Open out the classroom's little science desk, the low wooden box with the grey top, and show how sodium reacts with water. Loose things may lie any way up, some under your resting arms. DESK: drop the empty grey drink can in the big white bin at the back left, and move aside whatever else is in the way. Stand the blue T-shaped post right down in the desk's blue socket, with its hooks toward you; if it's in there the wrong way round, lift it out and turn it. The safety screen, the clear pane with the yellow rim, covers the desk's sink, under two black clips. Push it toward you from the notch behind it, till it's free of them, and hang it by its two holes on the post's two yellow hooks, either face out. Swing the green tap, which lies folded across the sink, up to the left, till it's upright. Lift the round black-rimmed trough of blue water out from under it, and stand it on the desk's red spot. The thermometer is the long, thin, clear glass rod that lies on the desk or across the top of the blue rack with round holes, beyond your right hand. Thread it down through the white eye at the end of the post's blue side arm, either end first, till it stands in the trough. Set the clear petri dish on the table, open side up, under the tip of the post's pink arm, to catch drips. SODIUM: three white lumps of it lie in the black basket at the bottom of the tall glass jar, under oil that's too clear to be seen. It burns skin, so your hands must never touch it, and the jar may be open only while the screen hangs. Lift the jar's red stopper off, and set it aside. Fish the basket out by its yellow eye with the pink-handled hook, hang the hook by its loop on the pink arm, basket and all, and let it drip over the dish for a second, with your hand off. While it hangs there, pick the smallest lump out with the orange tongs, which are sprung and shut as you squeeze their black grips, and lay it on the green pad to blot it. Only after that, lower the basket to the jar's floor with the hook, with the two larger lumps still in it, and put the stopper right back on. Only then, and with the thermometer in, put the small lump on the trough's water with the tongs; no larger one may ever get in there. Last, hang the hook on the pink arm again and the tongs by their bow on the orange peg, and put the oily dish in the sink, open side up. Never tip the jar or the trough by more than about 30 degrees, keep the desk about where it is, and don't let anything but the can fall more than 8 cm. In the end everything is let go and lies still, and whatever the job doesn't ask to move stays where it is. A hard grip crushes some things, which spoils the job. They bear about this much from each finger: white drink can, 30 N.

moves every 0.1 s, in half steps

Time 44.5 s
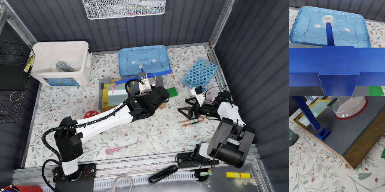C563 R540697338416538538553546571093 L496675356499549587598482511015

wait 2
L498504500
L500506500
L500506498
L500506498
L500506498
L500506500
L500518496
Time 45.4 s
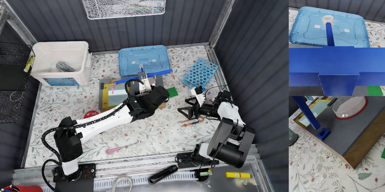C563 R540697338416538538553546571093 L496674356500549587598481511015

L498530494498500504490
L498528494
L500518496
L502510498
